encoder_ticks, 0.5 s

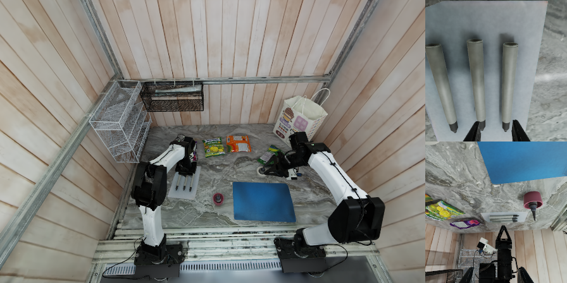R joints 2 84 73 -64 -39 112, 291 -189 208, 16 65 -74, -97 25 1, 39. L joints -17 115 87 -62 2 -8, 359 192 64, -1 -2 -100, -15 -99 2, 29. Camera -117 61 905, 64 -1 -76, -3 -100 -2
2071,3000,2875,1320,1605,3326,39,1853,3351,3034,1344,2066,1956,29

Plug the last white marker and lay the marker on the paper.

2071,3000,2875,1320,1605,3326,40,1950,3132,2869,1515,2053,2056,40
